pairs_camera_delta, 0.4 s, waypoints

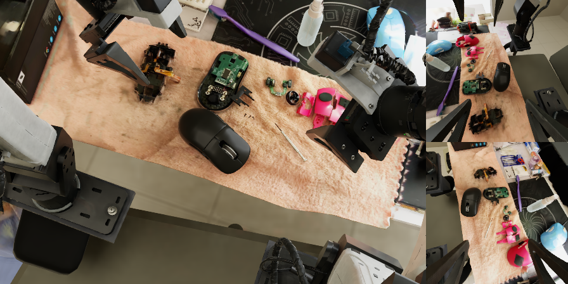R 156 -47 631, -50 -13 86, 57 -79 21, 94. L -70 -117 650, 64 63 44, -54 78 -33, 84. Camera 720, 0 -36 -93

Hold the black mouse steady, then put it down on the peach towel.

R: position x=-9 y=+0 z=-4 rotation rx=+0.8 ry=-3.3 rz=-0.2 | L: position x=+4 y=+5 z=-10 rotation rx=-3.3 ry=+1.8 rz=-1.3 grip=-1
